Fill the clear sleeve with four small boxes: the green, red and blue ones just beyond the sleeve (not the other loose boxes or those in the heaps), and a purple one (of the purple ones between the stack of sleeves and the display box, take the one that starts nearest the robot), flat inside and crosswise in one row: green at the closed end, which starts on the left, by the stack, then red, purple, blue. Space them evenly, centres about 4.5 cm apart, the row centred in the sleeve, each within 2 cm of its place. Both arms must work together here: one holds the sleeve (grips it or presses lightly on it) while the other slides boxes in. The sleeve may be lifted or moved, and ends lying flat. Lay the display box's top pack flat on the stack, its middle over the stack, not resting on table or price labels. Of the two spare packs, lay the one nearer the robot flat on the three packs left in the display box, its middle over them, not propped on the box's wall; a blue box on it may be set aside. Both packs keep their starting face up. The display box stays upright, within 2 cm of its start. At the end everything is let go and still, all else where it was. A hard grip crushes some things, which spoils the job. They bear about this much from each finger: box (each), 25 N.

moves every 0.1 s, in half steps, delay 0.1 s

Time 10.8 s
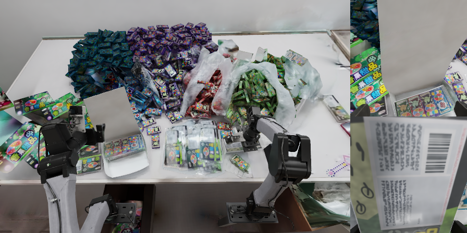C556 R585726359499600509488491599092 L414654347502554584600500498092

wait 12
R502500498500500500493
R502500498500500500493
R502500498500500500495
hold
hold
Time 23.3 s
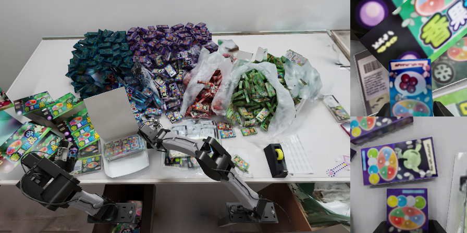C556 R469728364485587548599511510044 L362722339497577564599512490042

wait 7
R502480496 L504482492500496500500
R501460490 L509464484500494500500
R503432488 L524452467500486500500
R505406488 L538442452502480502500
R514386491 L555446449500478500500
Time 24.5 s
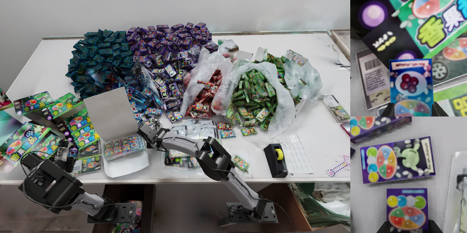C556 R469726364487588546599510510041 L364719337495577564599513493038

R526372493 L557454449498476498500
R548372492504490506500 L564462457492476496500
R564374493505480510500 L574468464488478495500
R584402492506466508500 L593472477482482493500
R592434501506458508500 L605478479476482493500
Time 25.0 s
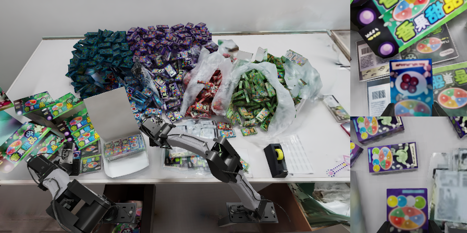C556 R477714361486589544599508515041 L377710330486577562599515504038

R596458503505446510500 L603484479472482491500
R598466499507434510500 L595490473472478493500
R606462495509424514500 L582494470472474493500
R608452497511416519500 L572488472476474497500
R606450495513410519500 L561480475482474501500
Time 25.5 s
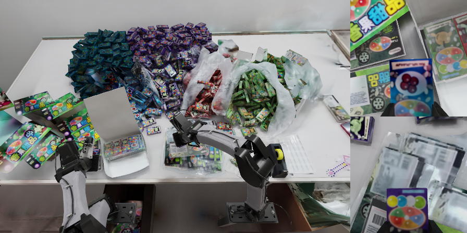C556 R504714360476591533591509541041 L401707331490586550599511501038

R605456491513408519500 L555470481490474503500
R597466481513408517500 L551464489496476506500
R596472471509408514500 L551466491498476506500
R594476461507412512500 L550468493502476506500
R592478455505414512500 L550470493504476506500
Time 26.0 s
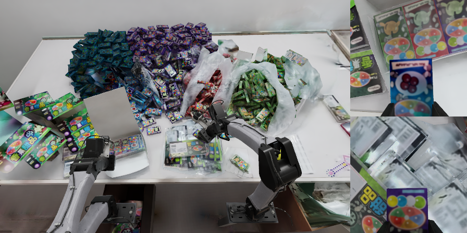C556 R533712363459589519561512578041 L420707328490591541599511501038

R591478453503416512500 L552474495504476506500
R588476456503418512500 L554474499506476506500
R588480462501418512500 L562474501508476504500
R592486459499420512500 L566474501510478505500
R595496453495424512500 L580472504512478505500
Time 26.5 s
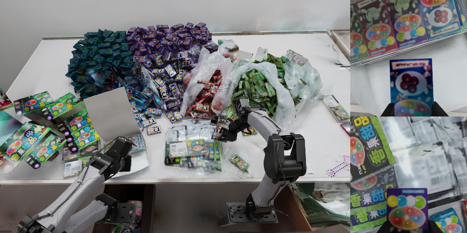C556 R554712362454589504529510595041 L436707326488592538599512501038

R597504449495428512500 L590470507512478503500
R583522446495442512500 L598470509512478503500
R573536448494456510500 L600472509512478503500
R555544451494470510500 L598472509512480503500
R542550456494480508500 L600474509512482503500
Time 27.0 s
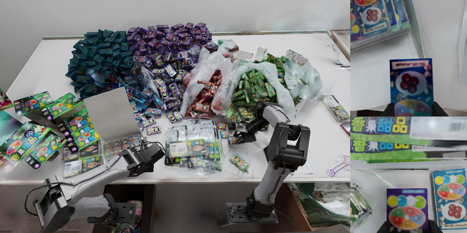C556 R576720359453588489496510599041 L463707325487592538599513504038

R520542461494486508500 L584496508512484503500
R504536468494490506500 L570518508512486505500
R493520474494494506500 L523550511510486505500
R491508476494496506500 L501566520512488501500
R491500476494496506500 L485566523514490499500
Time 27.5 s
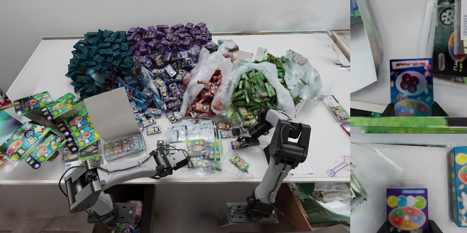C556 R580727357453588487492510599041 L476716324483592537599514508038

R491500476494496506500 L477566519512494501500
R491500476492498506500 L485546523514496499500
R491500474492498506500 L491530526514496499500
R491500476492498506500 L495510528514496499500
R491498478492500506500 L495500526512496501500
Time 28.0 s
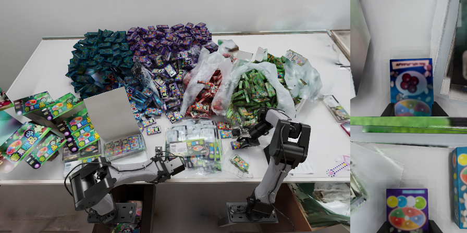C556 R580727357453587487491510599041 L474727323483591538599514510038

R493498480494500506500 L491498522508496502500
R493498482494500504500 L489496519508496502500
R493498482492500504500 L489496517508496504500
R495496484492500502500 L489498517508496504500
R495496484492500502500 L489498515506498504500
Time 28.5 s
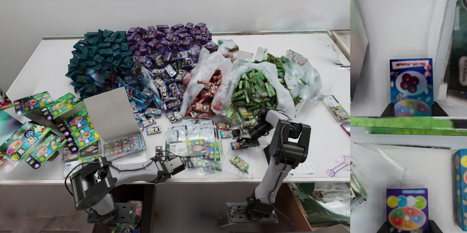C556 R580727357452587487490510599041 L474727324484591539599513511038

R495496484492500502500 L490498509
R495496484492500502500 L492498504
R495498486494500502500 L494498500
R497498490 L496498498
R498498494 L496498498
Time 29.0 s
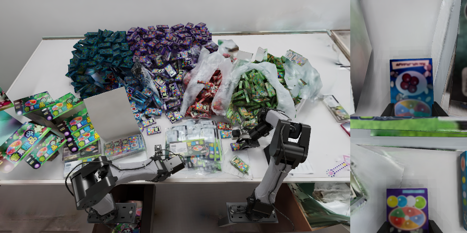C556 R579727355451586485490512599041 L473727326483589542598513513038

R498498496 L496498498
L496498496
L498498496
L496498496
L496498496
L498498498
L498498498
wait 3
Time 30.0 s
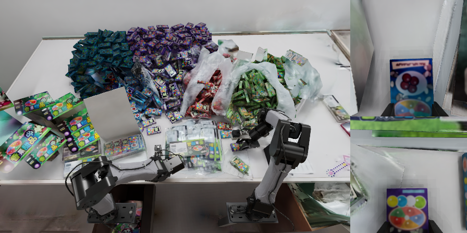C556 R579727355451586484490512599041 L473727326482589541598514512038

hold
hold
R500498498500500500522 L502498500500500498516
R500496498500500500522 L502498500500500498516
R502496502500500500513 L502498500500500498509
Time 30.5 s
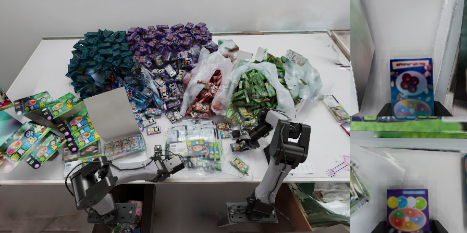C556 R579727353451585483490514599056 L473727326482589541598514512049

R503500512506500498500
R503500512506500498500
R503500512506500498500
R503484512510500497500 L508480498505500490500
R503468512516500495500 L512460497509502482500
R503448512524500493500 L518436499513504473500
R505426518530500492500 L520424499516504469500
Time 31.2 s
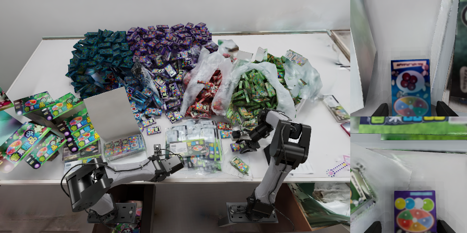C556 R578726352451585482490515598062 L473723326487589544599509512053

R518424537528510491500 L530430506511504479500
R530434548520520493500 L537440512505504490500
R536458550512548495500 L543458524504526500500
R543468552508574494500 L548466534506550500500
R543476554510592495514 L538488534508570502513
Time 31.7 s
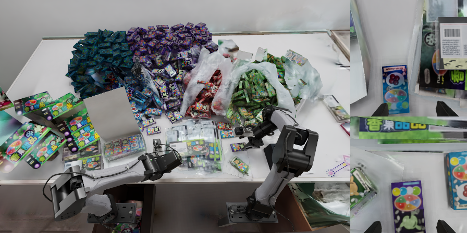C556 R582718355454589496506507600062 L478710328500587550600499502053

R541478558512600497514 L542492536510582499513
R541480566514604497508 L546494534512590493506
R544480574516606497500 L556492535512596491500
R544480576518606495516 L564490537515602487513
R548478579518606493516 L568486537517606485513
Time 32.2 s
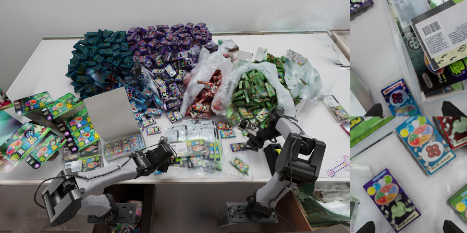C556 R587719358461591516556509583080 L478712333515587547592505461069

R554476581518608491508 L570482534517608483507
R560476583521610489500 L572480532519610483500
R562484589523588489500 L573482530519612483514
R563492593522564491500 L571488530517614485514
R552486583524540491500 L574482536517612481507
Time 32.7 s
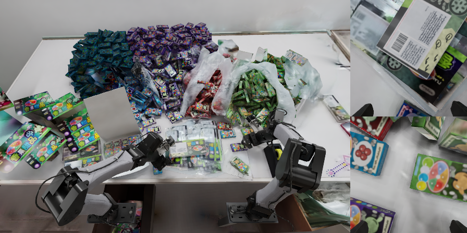C556 R595722364481593533594506535091 L482715339540587529550506414091

R539486568520524493500 L576478542519612479500
R529476560520514493500 L572492538515588479500
R525472557520508493500 L564510531509564482500
R523472555520506493500 L549508515505540484500
R521472555520506493500 L540496510503524484500
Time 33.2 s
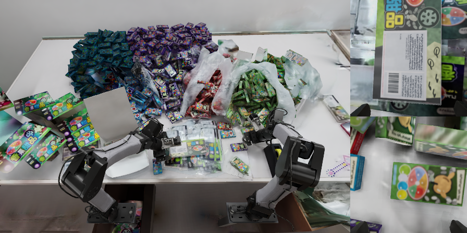C556 R597724366484593534596506528091 L489717346551585514509510401091

R520472549518504493500 L534482510503514482500
R516478537514504495500 L531480512501510482500
R509488522510502497500 L531482514501508482500
R503498510 L529482514501508482500
L525486511501506484500
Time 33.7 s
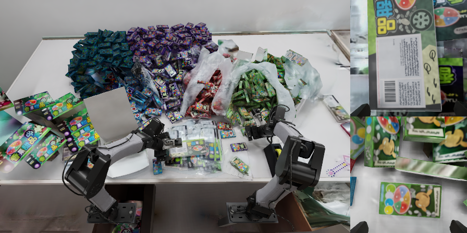C556 R599720373488590543597501525091 L491717346554584511503511401091

R500504498 L518490509501504488500
R498504496 L514492507500502492500
R498502494 L510494506
R498502494 L504498504
R498502496
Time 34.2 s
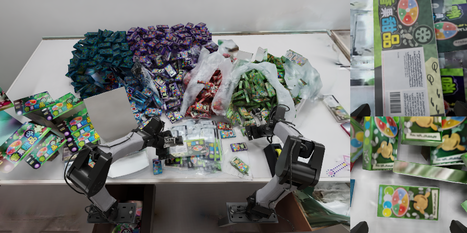C556 R599720373488589543597500525091 L494716347559580509501511401091

R496504496
R496502496 L498502500
R498502494 L498502498
R498502494 L498502498
R498502496
R498502496
R498502496 L498502498
R498502496 L498502498
R498502496
R498502496
R498502496
R498502496
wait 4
R496512506500506500500 L502516498496500504500
R489526511498512500500 L508528496494502508500
R493532512500512500500 L508526498494502506500
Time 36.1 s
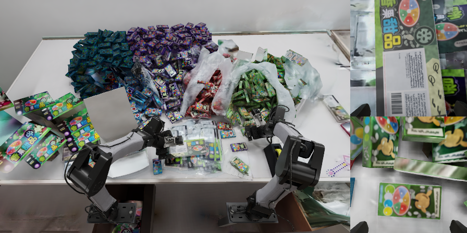C556 R599722372489590542597501523091 L494717347558581509502510400091

R495534516502508498500 L506514500496502504500
R499534514 L506500500
R503530514 L506496500
R501520514 L504498498
R501512514 L504498498
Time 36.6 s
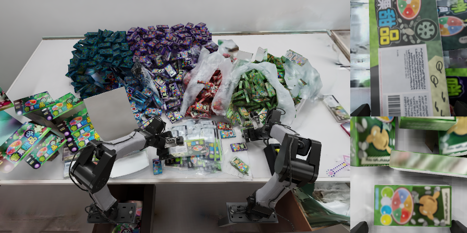C556 R598727372490590542598502520091 L494719348557582508501508400091

R501506516 L504500498
R499506514
R499508512 L500504496
R499508510 L498504496
R499506510
